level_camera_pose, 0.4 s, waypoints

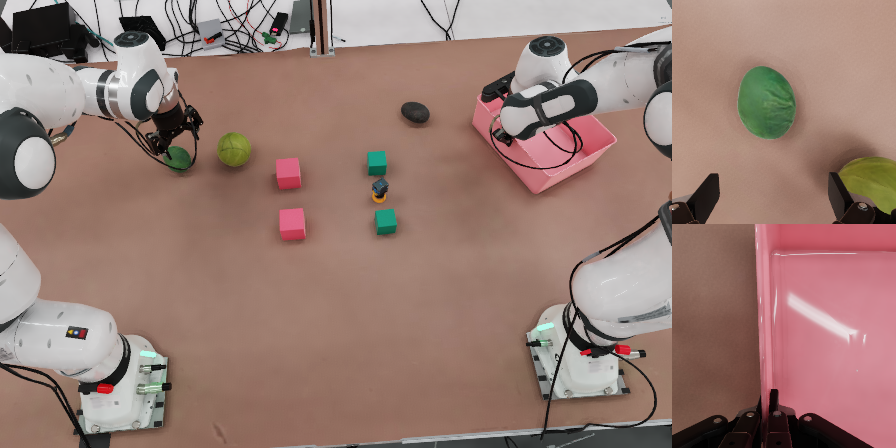R 455 1031 766, 11 99 6, 87 -12 48, 5. L -433 1003 735, -1 100 -4, 69 4 72, 88. Camera 1115, -2 89 45, 100 2 0
R614758441511599506587488548005 L392751434499600496569504572088

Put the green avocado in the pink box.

R614758442511599506587488548000 L380749441500600499565501576088
